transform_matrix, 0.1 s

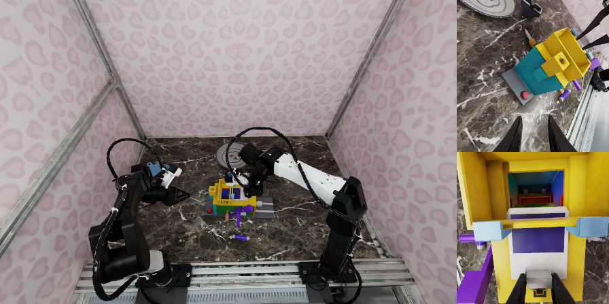R 269 -17 152, 3 26 -97, 100 -10 0, 23. L 252 233 166, 24 -79 -57, -58 -59 56, 29. Camera -140 64 874, 66 -1 -75, -2 -100 0
right matrix: 0.094 0.995 0.026 0.269 0.962 -0.097 0.257 -0.017 0.258 0.001 -0.966 0.152; gripper: 0.023
left matrix: 0.778 -0.581 0.241 0.252 -0.195 -0.587 -0.786 0.233 0.598 0.564 -0.569 0.166; gripper: 0.029

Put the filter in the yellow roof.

right matrix: 0.089 0.996 0.022 0.268 0.962 -0.092 0.259 -0.019 0.260 -0.002 -0.966 0.153; gripper: 0.036
left matrix: 0.777 -0.581 0.241 0.252 -0.195 -0.587 -0.786 0.233 0.598 0.564 -0.569 0.166; gripper: 0.030
